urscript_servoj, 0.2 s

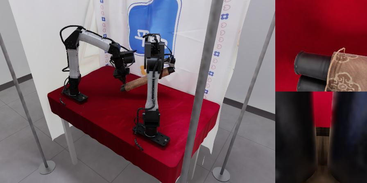R joints 34 107 101 -79 17 90, 332 -144 186, 23 -19 -95, -83 -56 -9, 64. L joints -54 96 71 -56 -7 -89, 215 49 114, 20 -7 -98, 56 -81 18, 2. Camera -669 -731 788, 67 51 -54, 61 -80 0
servoj([0.5967, 1.8684, 1.7639, -1.3801, 0.2992, 1.5767]) # right
rq_move(81) # right
servoj([-0.9436, 1.6692, 1.2470, -0.9698, -0.1196, -1.5446]) # left
rq_move(249) # left

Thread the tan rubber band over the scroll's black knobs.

servoj([0.5980, 1.8594, 1.7607, -1.3676, 0.3073, 1.5823]) # right
rq_move(193) # right
servoj([-0.9896, 1.7009, 1.2879, -0.9927, -0.1253, -1.5829]) # left
rq_move(255) # left
